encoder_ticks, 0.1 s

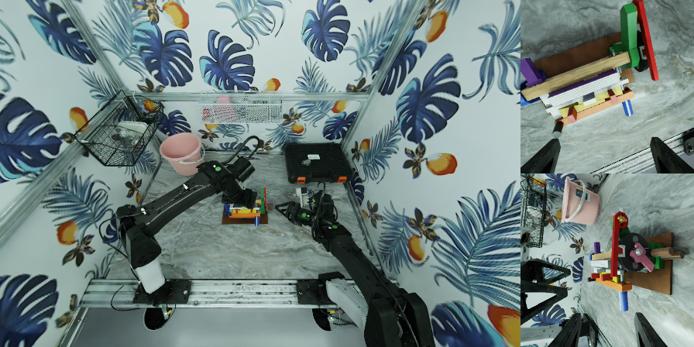R joints 8 61 29 -1 -46 46, 272 -148 164, 47 79 -39, 6 -47 -88, 50. L joints -39 108 106 -71 3 -28, 288 5 189, 15 -22 -96, -30 -94 17, 84. Camera -56 -61 808, 63 0 -78, 0 -100 0
2134,2743,2375,2033,1530,2577,50,1606,3280,3253,1235,2083,1732,84

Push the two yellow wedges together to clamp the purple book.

2134,2743,2375,2033,1530,2577,51,1567,3322,3303,1168,1978,1552,92
